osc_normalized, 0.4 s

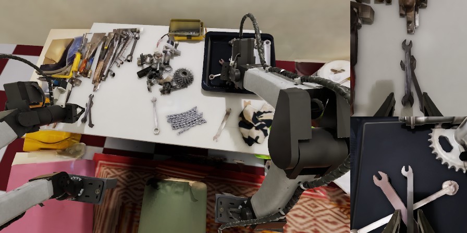R 524 -236 28, 61 -2 -79, -4 -100 0, 25. L 279 355 60, 49 -1 -87, 0 -100 2, 39. Camera 102 -84 618, 32 9 -94, 12 -99 -6

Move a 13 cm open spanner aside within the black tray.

[-0.002, 0.001, 0.000, 0.009, -0.011, 0.006, 1.00, 0.000, 0.000, 0.000, 0.000, 0.000, 0.000, 0.17]
